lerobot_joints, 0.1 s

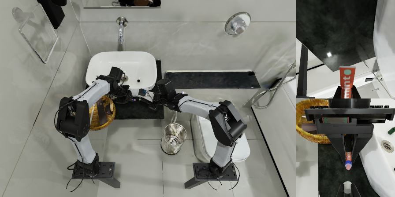R joints 39 105 68 2 -26 -35, 342 67 152, 28 81 -51, 95 -17 26, 10. L joints -16 104 79 -47 25 -95, 368 131 118, 15 -49 -86, 94 -19 27, 13. Camera -151 20 905, 56 1 -83, 1 -100 -1
{"right_j1.pos": 39.2, "right_j2.pos": 104.9, "right_j3.pos": 67.7, "right_j4.pos": 2.0, "right_j5.pos": -26.4, "right_j6.pos": -35.2, "right_grip.pos": 10, "left_j1.pos": -15.9, "left_j2.pos": 104.0, "left_j3.pos": 79.0, "left_j4.pos": -46.9, "left_j5.pos": 25.4, "left_j6.pos": -95.4, "left_grip.pos": 14}

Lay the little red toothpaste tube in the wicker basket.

{"right_j1.pos": 39.7, "right_j2.pos": 106.5, "right_j3.pos": 68.8, "right_j4.pos": 3.1, "right_j5.pos": -25.0, "right_j6.pos": -34.1, "right_grip.pos": 2, "left_j1.pos": -15.8, "left_j2.pos": 103.8, "left_j3.pos": 79.8, "left_j4.pos": -47.7, "left_j5.pos": 26.0, "left_j6.pos": -95.6, "left_grip.pos": 0}
